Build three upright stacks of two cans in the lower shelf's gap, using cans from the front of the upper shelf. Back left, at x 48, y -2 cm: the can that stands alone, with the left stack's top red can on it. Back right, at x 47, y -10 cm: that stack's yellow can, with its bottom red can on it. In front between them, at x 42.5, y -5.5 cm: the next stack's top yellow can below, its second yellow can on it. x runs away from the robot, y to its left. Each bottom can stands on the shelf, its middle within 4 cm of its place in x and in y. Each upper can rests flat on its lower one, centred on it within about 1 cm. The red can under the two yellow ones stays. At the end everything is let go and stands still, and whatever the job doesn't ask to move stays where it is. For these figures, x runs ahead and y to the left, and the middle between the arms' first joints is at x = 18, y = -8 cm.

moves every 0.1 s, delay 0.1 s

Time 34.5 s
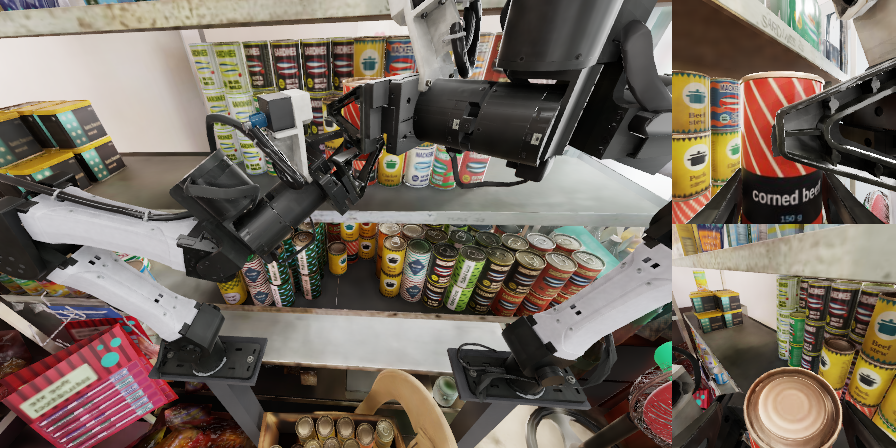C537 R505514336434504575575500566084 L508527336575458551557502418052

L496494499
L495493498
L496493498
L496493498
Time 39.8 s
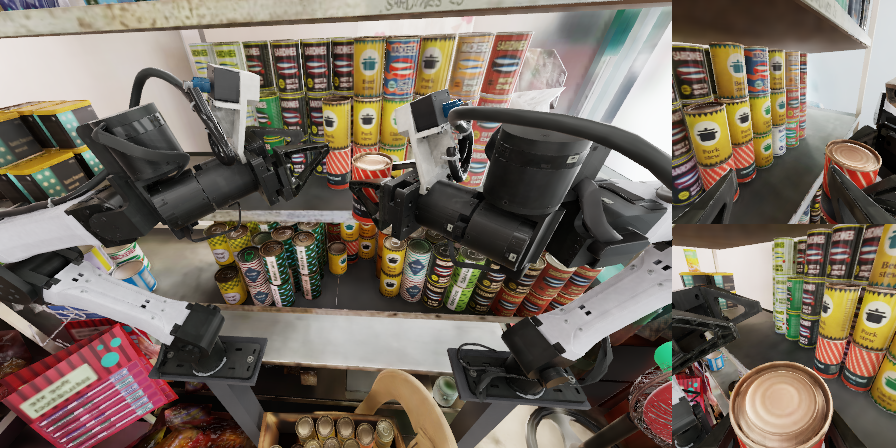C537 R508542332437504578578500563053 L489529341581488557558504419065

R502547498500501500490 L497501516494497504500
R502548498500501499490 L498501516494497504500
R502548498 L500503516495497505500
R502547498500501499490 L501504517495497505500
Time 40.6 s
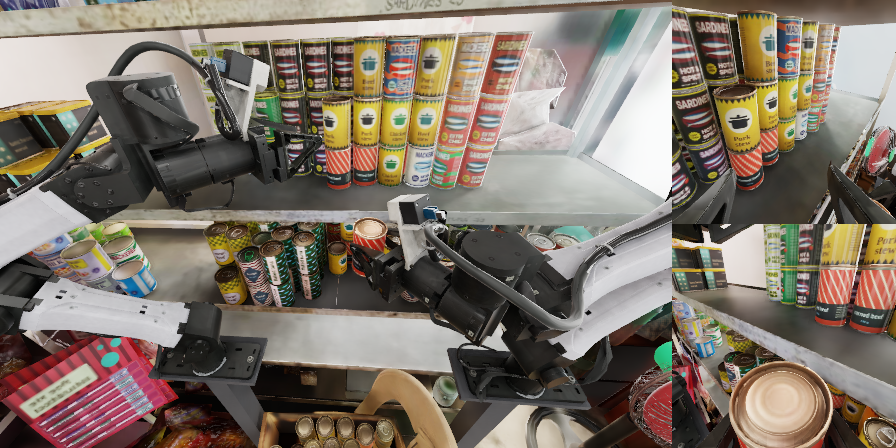C537 R508569332441502580580502559053 L486530352578504563563502422065

R500551501 L502504517496497505500
R497550506500500497490 L502504517496497505500
R493548511500499497490 L501504518496497506500
R491546514500498496490 L501504518496497506500
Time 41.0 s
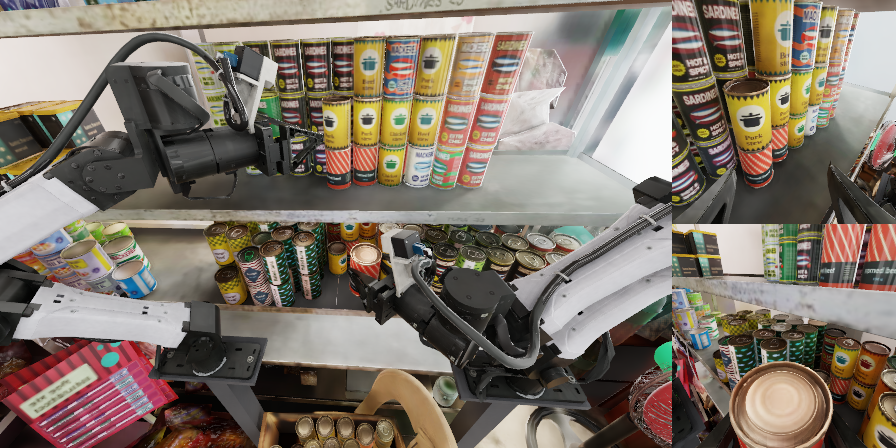C537 R507583334443502582582503557053 L486532357575512565565502424065

R489540515501496496490 L501503517496497505500
R488532514500494496490 L501503515497497504500
R488526512500493496490 L501503514497497504500
R490520509500493497490 L500503512498497504500
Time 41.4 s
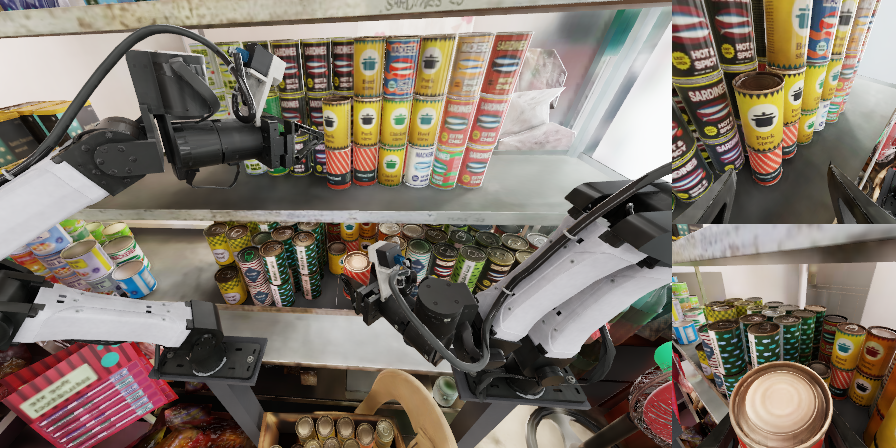C537 R504593341444503583583502556053 L486533361573518566566501425065

R491517506500493498490 L500502511498497503500
R494513502500494498490 L499501509499497502500
R495510501500495498490 L499501510499497502500
R496508502500495499490 L499502511499496503500
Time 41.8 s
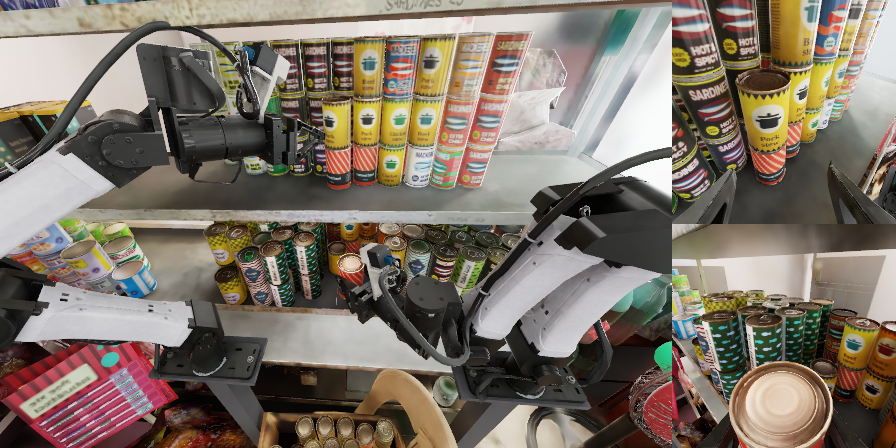C537 R501597343441504581581501559053 L487533363573521565567501426065

R496507504501496499490 L499502512499496503500
R495507504501496499490 L499503512499496504500
R495507503501496499490 L498502512499496504500
R495505503500496500490 L498501510499497503500
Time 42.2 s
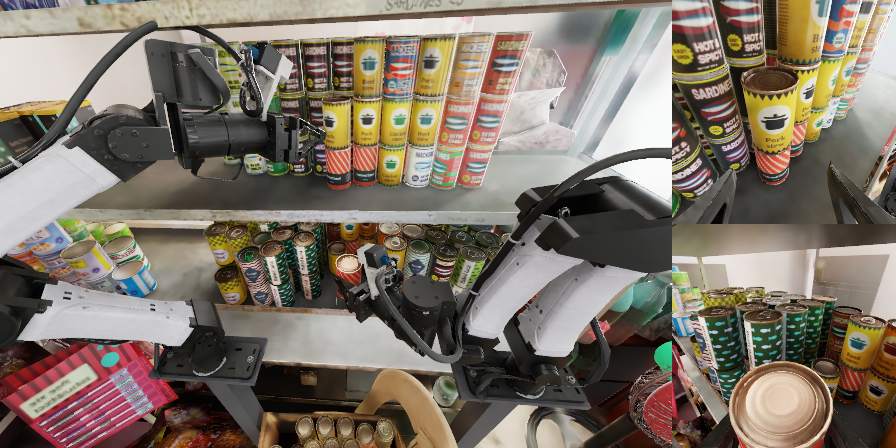C537 R500599345441504580580500559053 L487534365571524566568501427065

R496502501500496500490 L498501508500497502500
R496500499500496501490 L498501506501497502500
R497499498500497501490 L498501506501497502500
R497499498 L498501506501497502500
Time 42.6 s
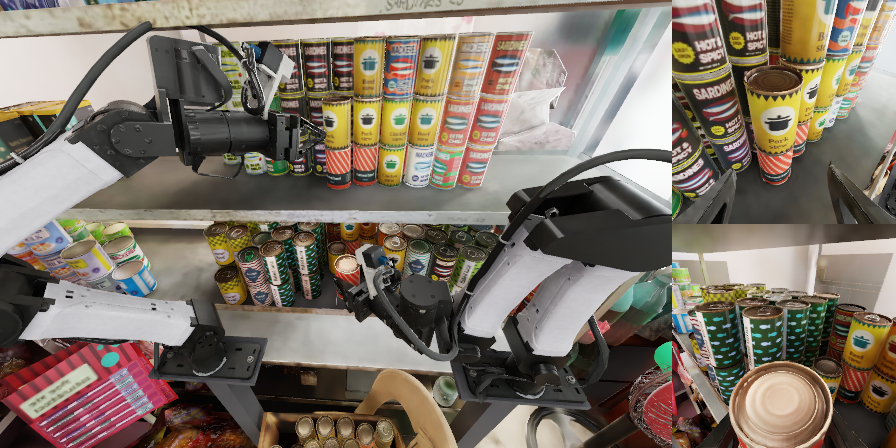C537 R500600346440505580580500560053 L487534366571525566568501427065

R498498499 L498501506501497502500
R498498499 L498501506501497502500
R498498499 L498500505
R499498499 L498500503
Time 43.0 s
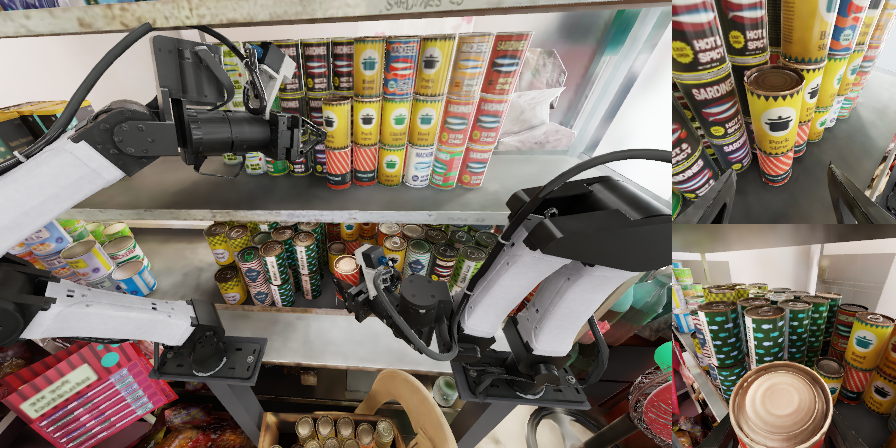C537 R500600346439505579579500561053 L487534366570525566568501427065

L498499502
L498499502
hold
hold
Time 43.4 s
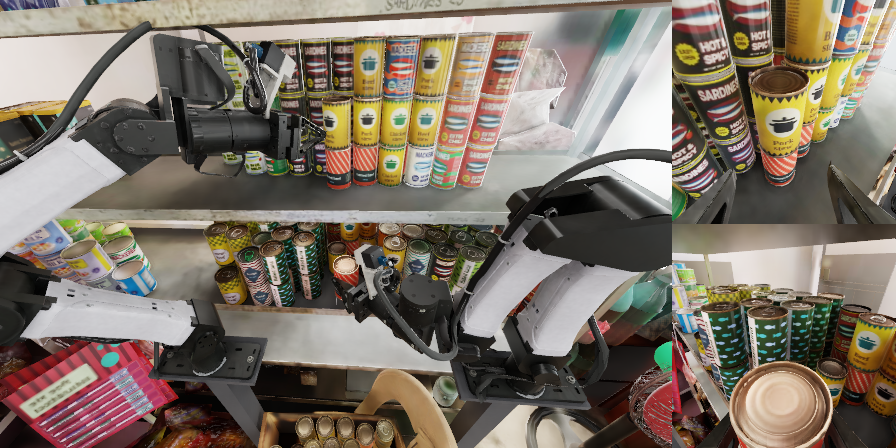C537 R499600345438505578578500562053 L486534367569525568570502428065

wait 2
R500499505500503500490 L502501501
R500499510500505500490 L503501503
R498498521500511500490 L506501506
R497498529500516500490 L508501508
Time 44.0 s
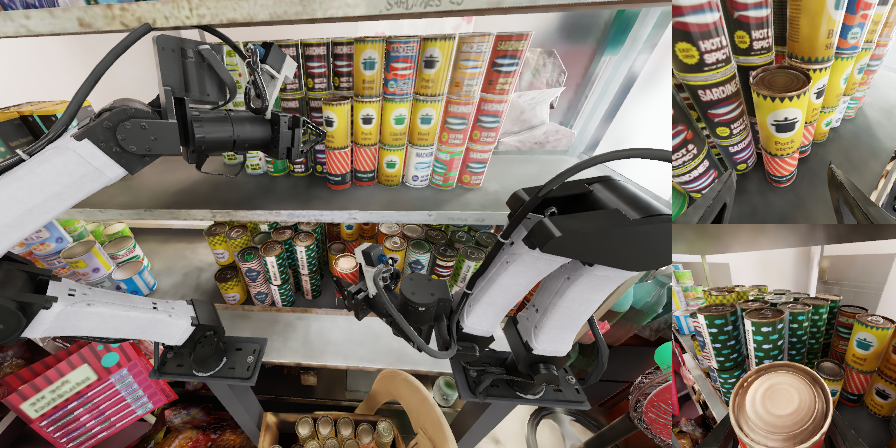C537 R499599348440504580580501560053 L487535368568527568570503429065

R498500538500522499490 L511500511
R500501542500525498490 L513499512
R501501545500526498490 L517500514
R502500546500527499490 L519498514500503498500
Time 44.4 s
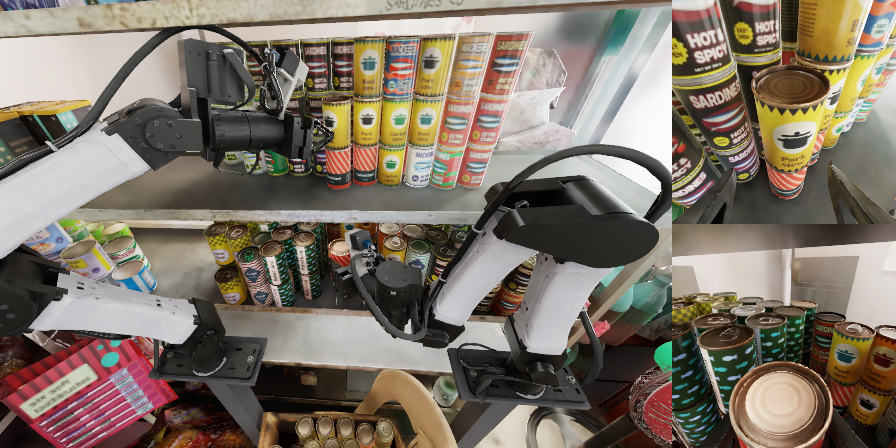C537 R496598360459503591591501541053 L491537374566528569572503430065

R501501546500522499490 L517497511500503498500
R500502544499517499490 L515497508500503498500
R499501539499512498490 L513496505501503498500
R497504531499507498490 L511495504501503498500
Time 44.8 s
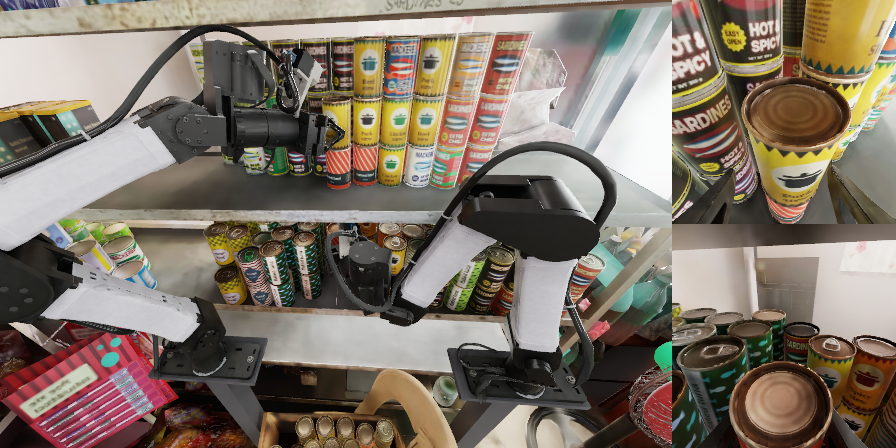C537 R495597376478503598598501522053 L495537378567528569571503430065

R495506525500504499490 L509496504501503498500
R493508520 L508496503501503498500
R492508516 L507496501500503498500
R492504512 L507496500
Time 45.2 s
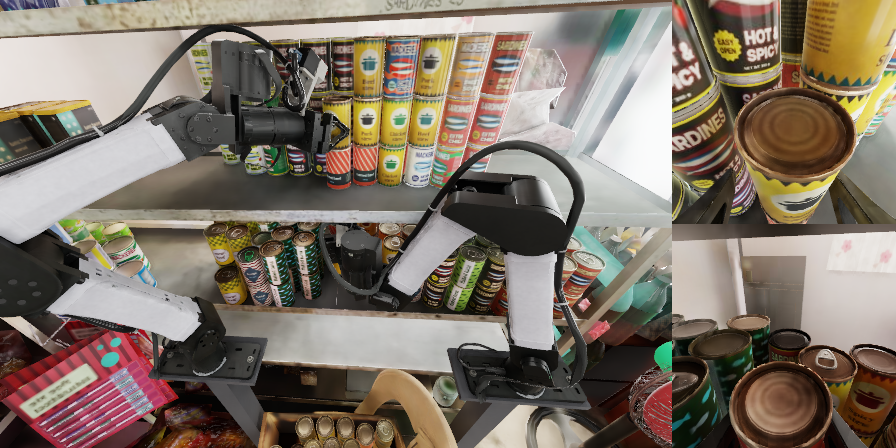C537 R495598383483504599599500517053 L497537380567528569571503430065

R493503508 L506496499
R494506505 L506497499
R494510503 L506497499
R495512503 L506497500
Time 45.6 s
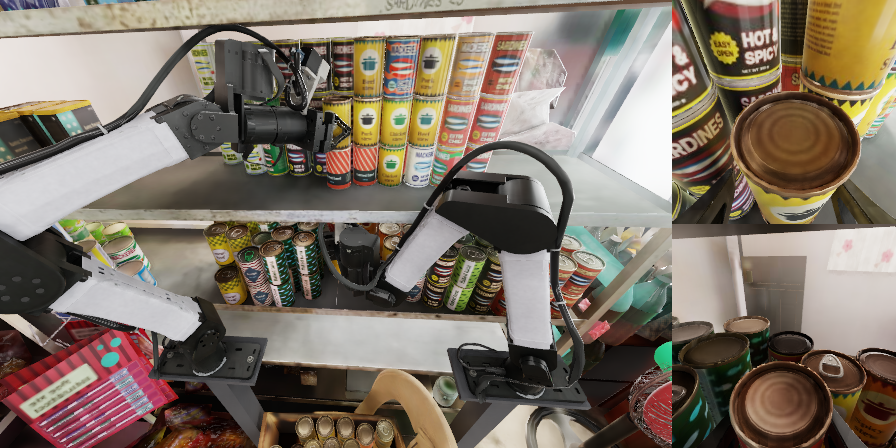C537 R495599385483503598598501517053 L498537381567528569571503430065

R495512503 L506496500501502498500
R496510503 L506496500501502498500
R496507502 L505496499
R496504501 L504496498
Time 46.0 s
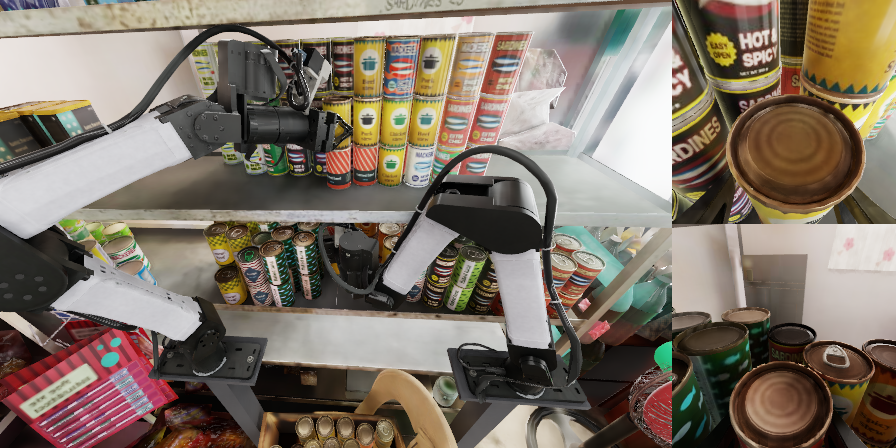C537 R494602385483504598598501517053 L498537381567528569571503430065

R496503501 L504496498
R496503501 L504496498
R497502501 L503497498
R498501500 L503499498
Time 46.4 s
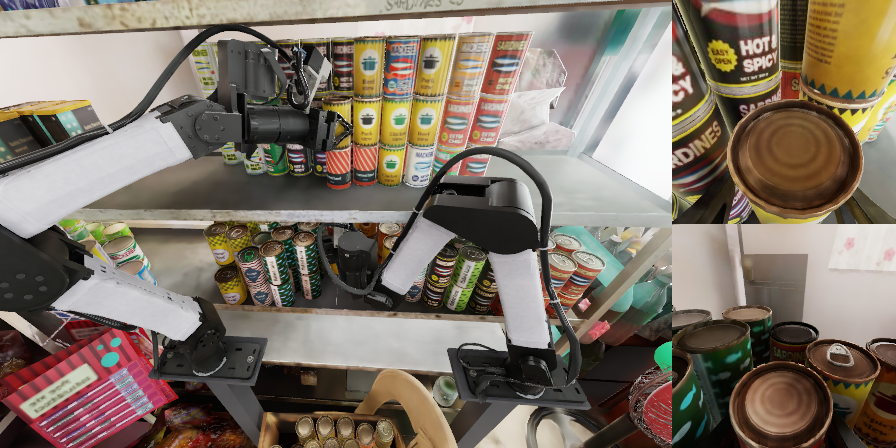C537 R494602386482504598598500518053 L499536381567527569571503430065

L503499498
L502500498
hold
hold
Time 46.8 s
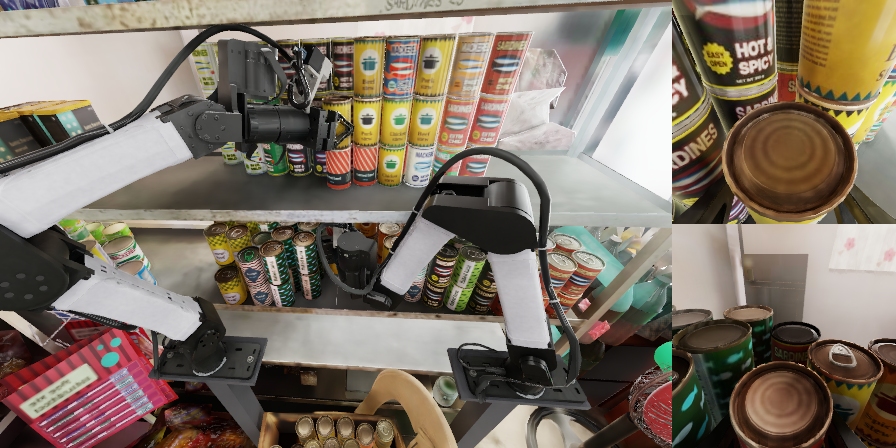C537 R494602386482504598598500518053 L499536381568526568570502429065

hold
R500501500499500500514 L500500500500500500475
R500501500499500500507 L499500500500500500475
L499500500500500500487
R501503499 L500500500500500500488
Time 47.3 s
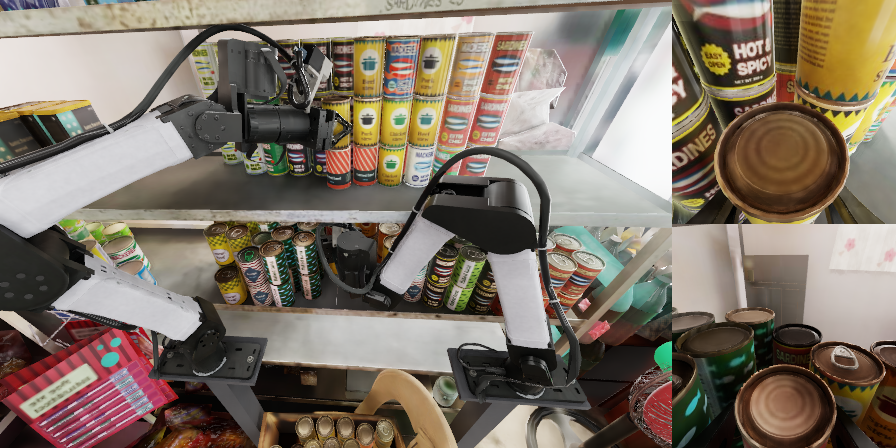C537 R493602386482503598598500518060 L499536381568526568570502429053

R502501491 L500500500500500500488
R503500484
R507498471 L499496500
R511496459 L499492499
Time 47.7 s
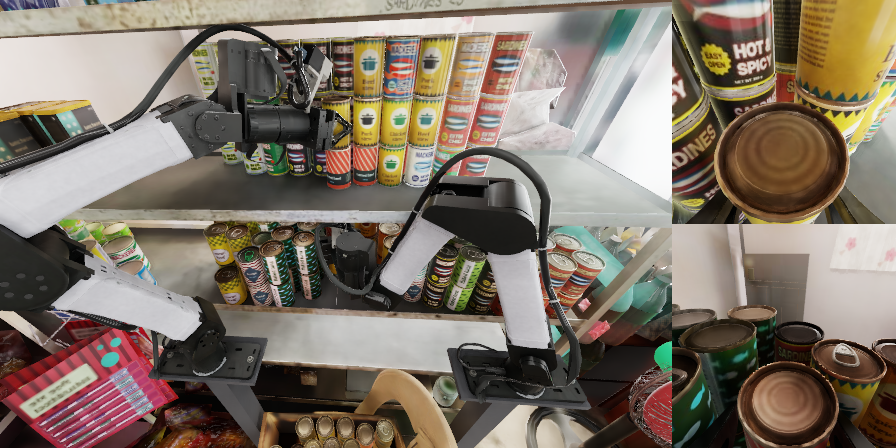C537 R493602383482504598598499519060 L499536381568526568570502429053

R512495465 L499491499
R518496466499502501500 L494490494
R524499465497502500500 L488489489
R526499458496501500500 L484488485
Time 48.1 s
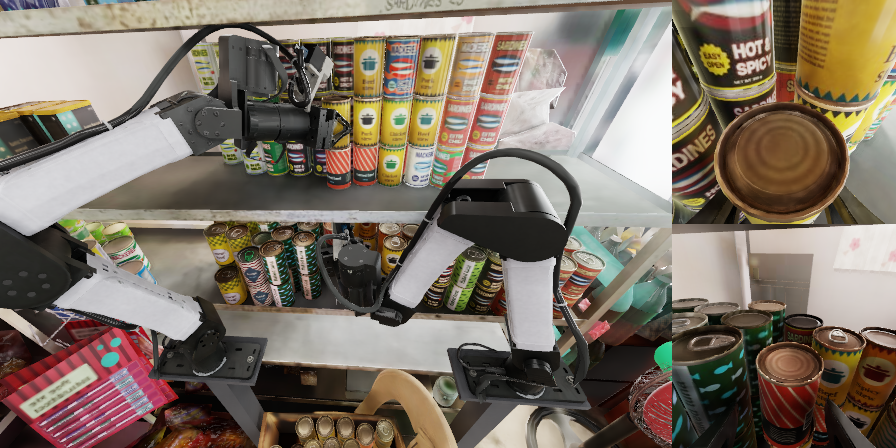C537 R495601371479506598598498521060 L499536380568528568570503429053

R526497457496501501500 L482489473
R527498458495502502500 L484490465502499498490
R529500459495502502500 L484494461501497498490
R524498473497503505500 L485500478500494499490
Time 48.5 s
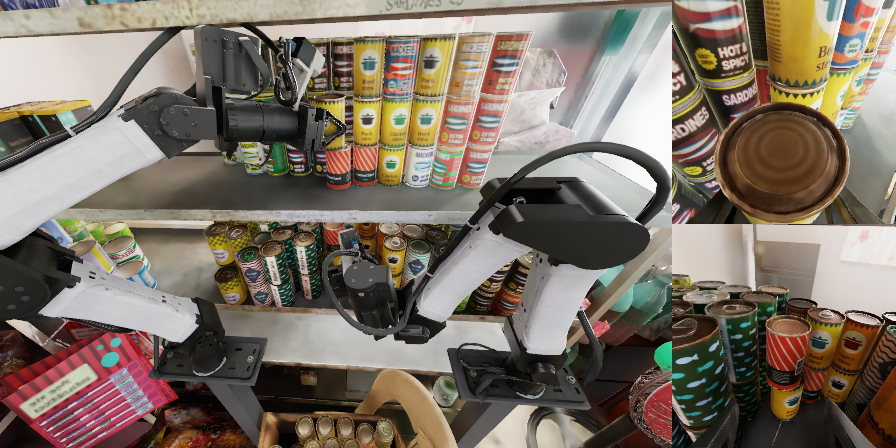C537 R499601357476512596597494525060 L496532368572526564566503425053

R525495476497503506500 L487506480499492500490
R527497475497502503500 L490511476499491501490
R525494474497501504500 L490511474499491500490
R526489475497500506500 L486507475500489499490
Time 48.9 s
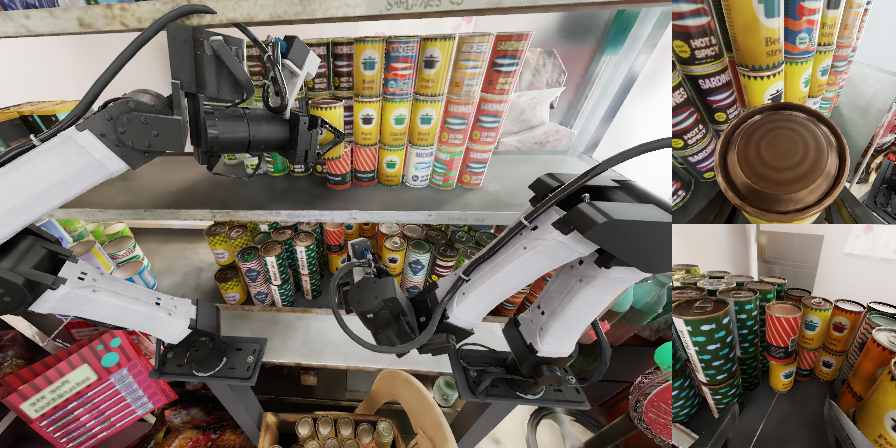C537 R504599348474516595596493527060 L496533356573527563564504424053

R528487475497499506500 L484507475500487499490
R522486481497499508500 L485507483500487499490
R522482483497498509500 L485509485500486498490
R523480482497497507500 L486512482500485498490
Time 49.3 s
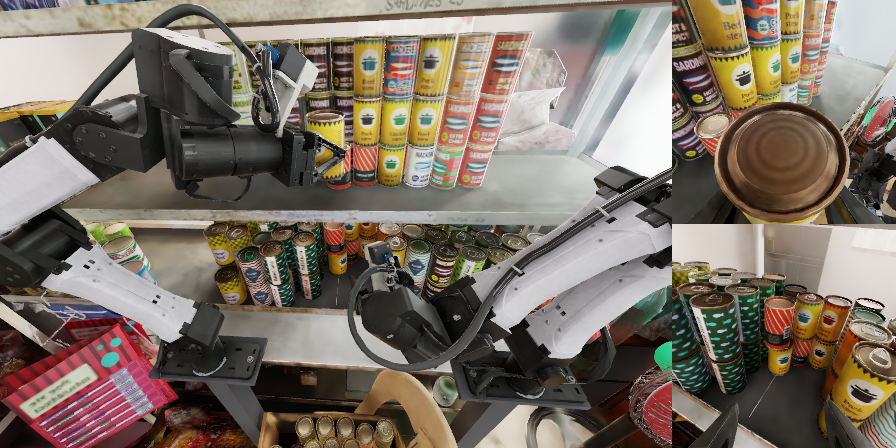C537 R510596341471520593595492531060 L495534345572527563565504424053

R518478483498497508500 L488512484500487498490
R514475485497497510500 L490518489501485497490
R514476486498497508500 L491525489501484497490
R516474485497496507500 L492533486501485497490
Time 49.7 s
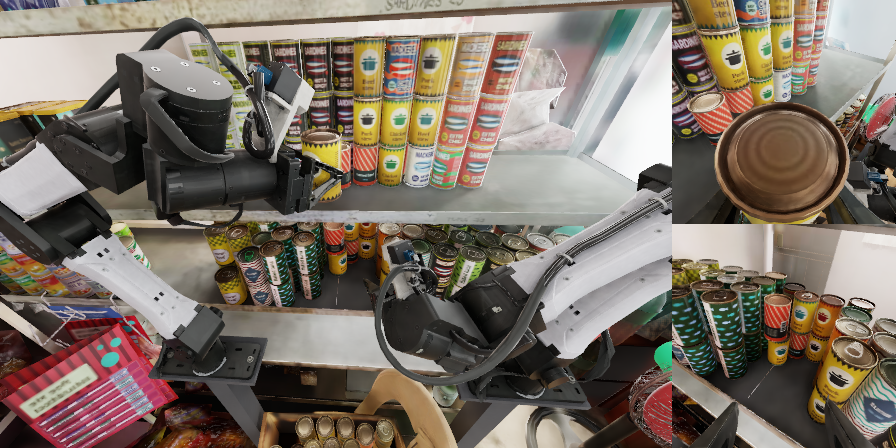C537 R518591335464524590592492539060 L494540334569529567568506427053

R510479489498498508500 L493522494501486495490
R508481490498499509500 L494523502501486492490
R509484490499499506500 L494527506502487492490
R511480489498498507500 L495538505503488495490
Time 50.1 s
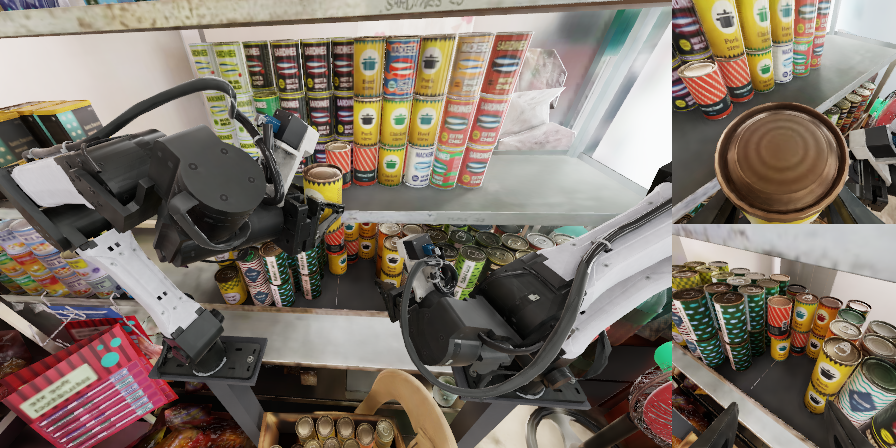C537 R521587331460527588590491543060 L494551330563530572574505433053

R507481492498499509500 L495527505503490495490
R505484495498500510500 L497527506503491495490
R505487496500500507500 L497531506503491495490
R506488496501500505500 L497539507504491497490
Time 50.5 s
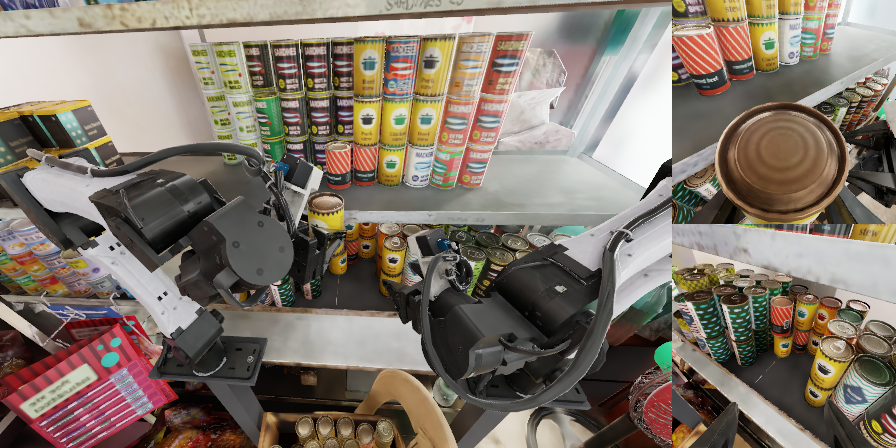C537 R523584329458528586589495545060 L494561330560530574577503436053

R504488497501500506500 L496529507504492497490
R502490499501501507500 L496528507505492497490
R501491500502501505500 L496531508505491497490
R501492500502501504500 L497539508506491498490
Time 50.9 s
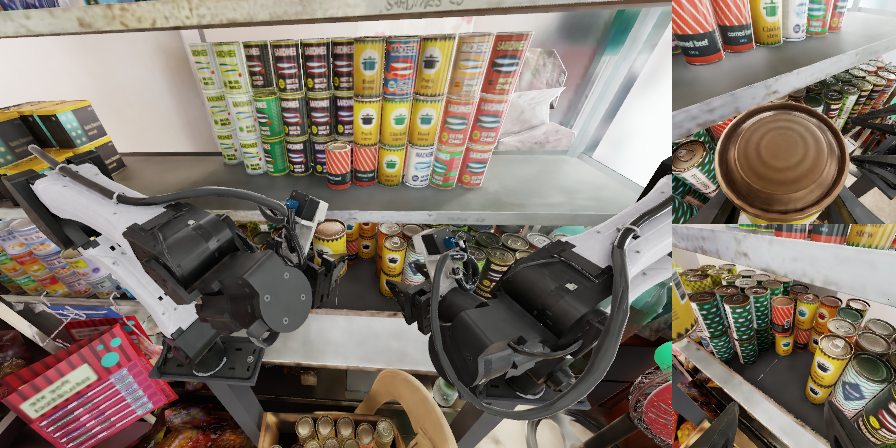C537 R524583328457529585589497546060 L495573330557531576580503440053

R501492500503501503500 L496529507505492497490
R501493500503501503500 L495528509505492497490
R501494501502501503500 L496530509505492496490
R501496501 L496538510506491498490
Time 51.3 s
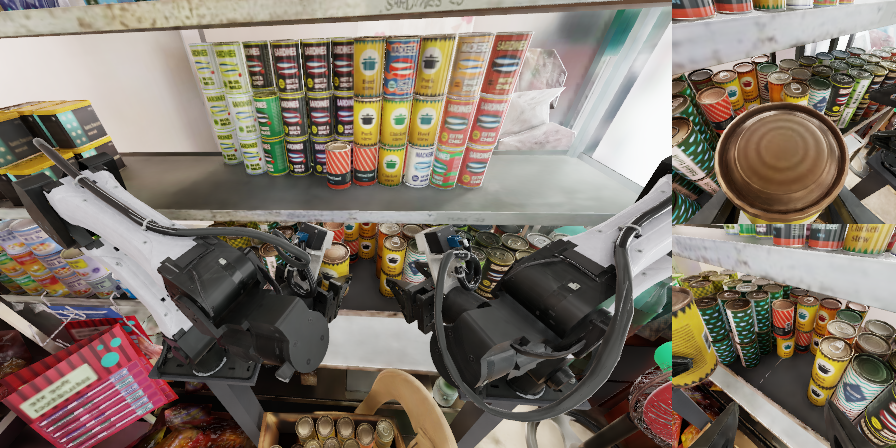C537 R524581328456527586589500546060 L497586330554531578582502443053

R501498501 L494528511507492498490
L495526516506492497490
L496527520506493497490
L493529522508493501490
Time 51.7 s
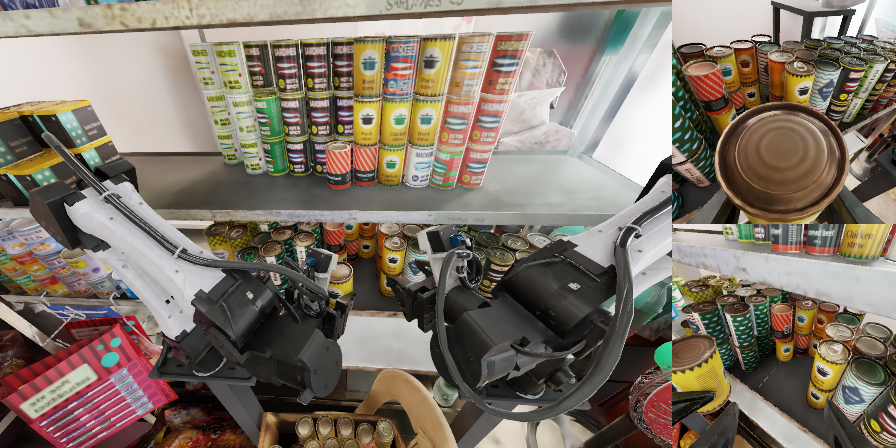C537 R525581328456526586589500545060 L499597331551531580585494448053

L491529526509495507490
L493528529508496507490
L493527535508498510490
L491529538509500514490
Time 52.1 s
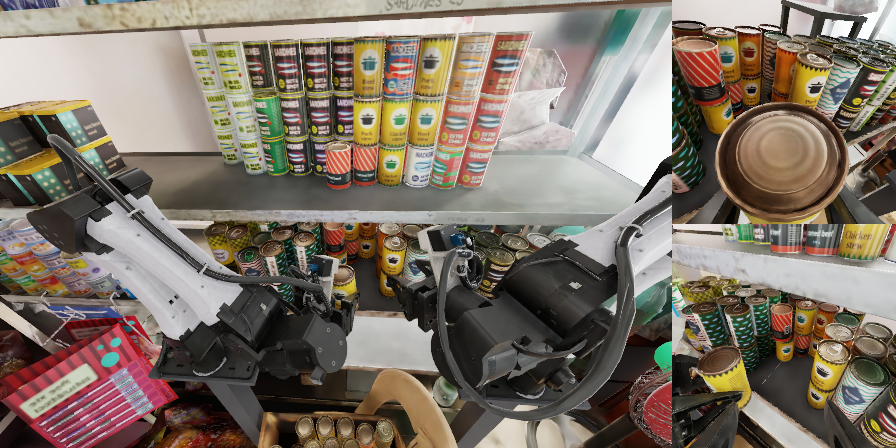C537 R525580328456526586589500545060 L501605338550528582587487451053

L492529541508502517490
L495530541507504519490
L496526533505505518490
L500528530504506516490
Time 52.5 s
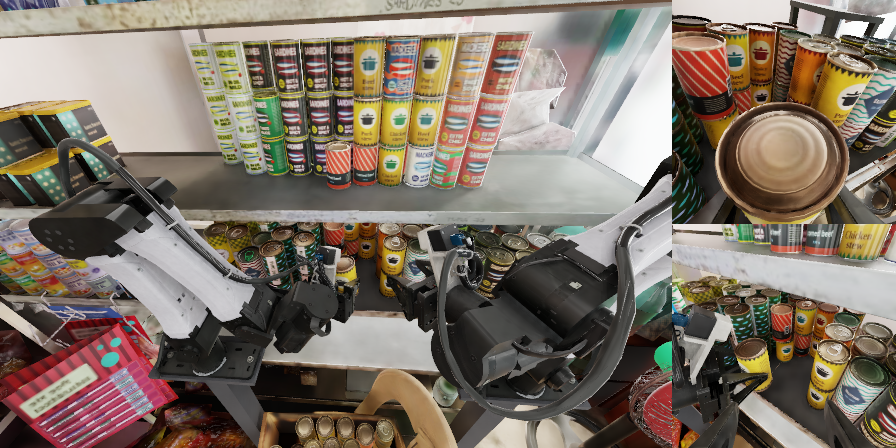C537 R525580328456526586589500545060 L501611352548527583587494452053

L504528530503507512490
L506531534502507511490
L501527521501506512490
L505524519501506510490
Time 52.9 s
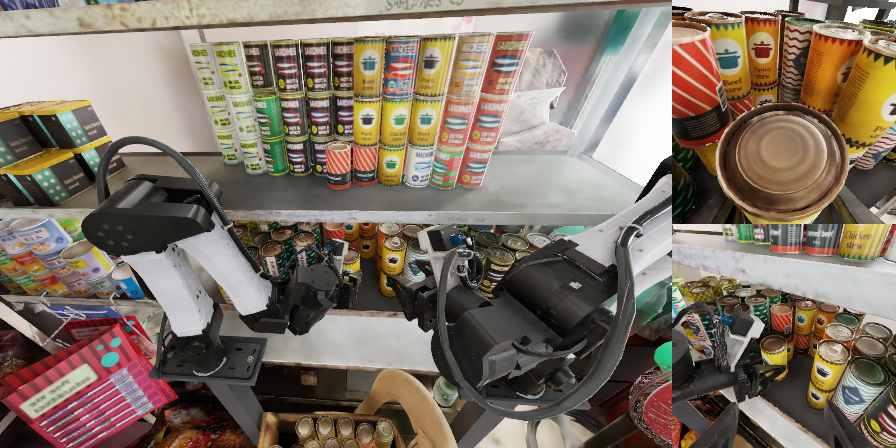C537 R525580328456526586589500545060 L504618363549529582586499449053

L512519523501505505490
L514521530500504505490
L512513520500504504490
L513507516501503502490
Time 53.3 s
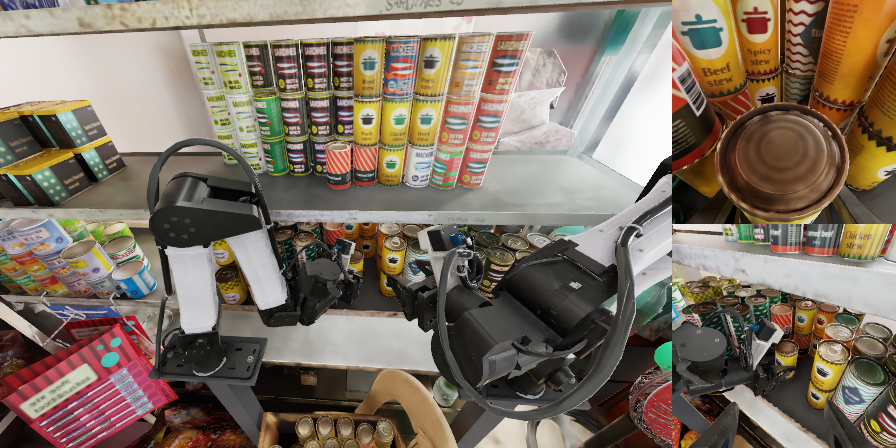C537 R525580328456526586589500545060 L507625371551532580584503446053

L513505516
L512507519
L509507517
L507504514
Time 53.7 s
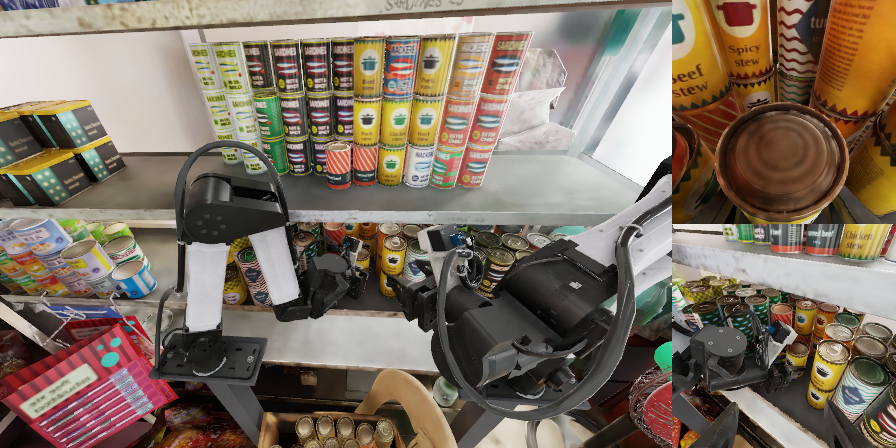C537 R525581328456526586589500545060 L512627375552532579583503444053

L505502511
L502503508
L501505506
L499507506
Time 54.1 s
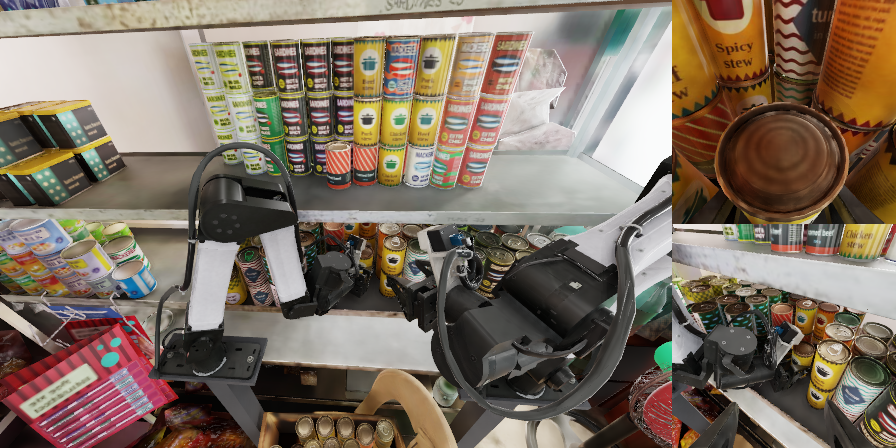C537 R525581328456526586589500545060 L514628377553532579582503443053

L499508506
L499507507
L498504506
L498501505
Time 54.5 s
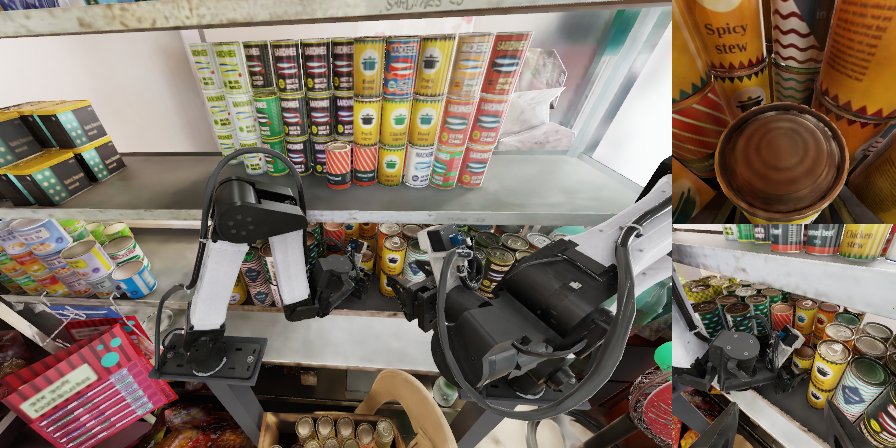C537 R525581328456526586589500545060 L514631378553532579582503443053

L497501504
L497501504
L497501504
L497501504
L497501503
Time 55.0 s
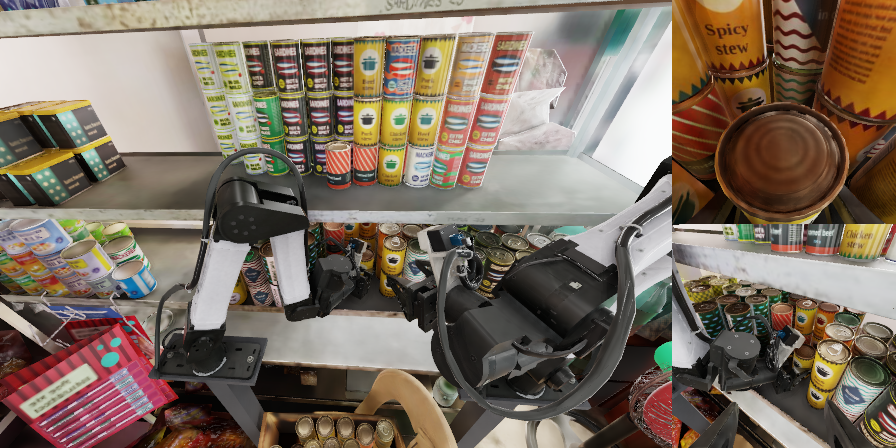C537 R525581328456526586589500545060 L514631378553531579582503443053

L497501502
L498501501
L498501501
L498501501
L498501501
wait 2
L499500500500500500514
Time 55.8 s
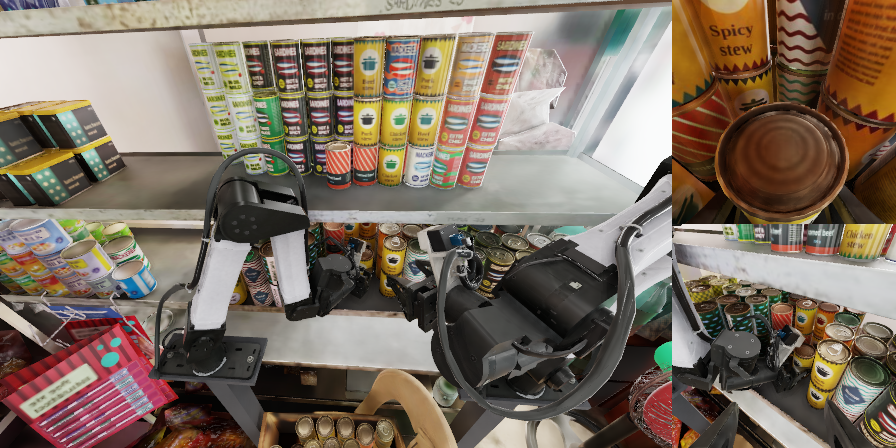C537 R525581328456526586589500545060 L514631379553531579583503444053

L498500500500500500508
hold
L499502499
L499502498
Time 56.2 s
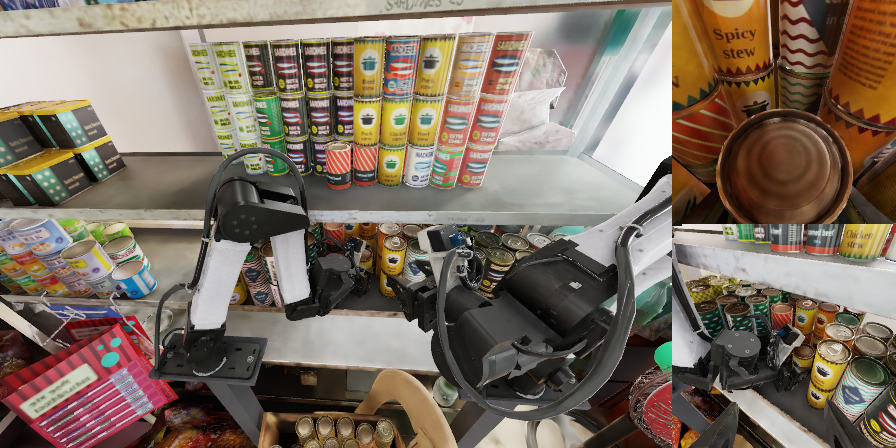C537 R525581328456526586589500545060 L514630379552530580583503444060

L499502498
L497498492
L494494485
L487487476
L484477469
L486476476500499497500
